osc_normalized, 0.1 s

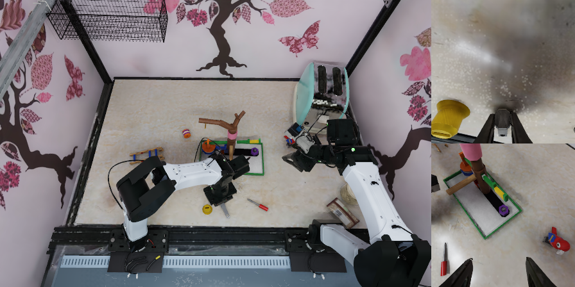R 258 -214 180, 42 51 -75, 77 -64 -1, 60. L 138 19 18, -15 -5 -99, 45 -89 -2, 18. Camera -120 42 918, 49 0 -87, 0 -100 0

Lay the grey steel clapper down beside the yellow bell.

[0.000, 0.000, 0.000, 0.000, 0.000, 0.000, -0.30, 0.015, 0.017, 0.038, -0.028, 0.046, 0.029, 1.00]
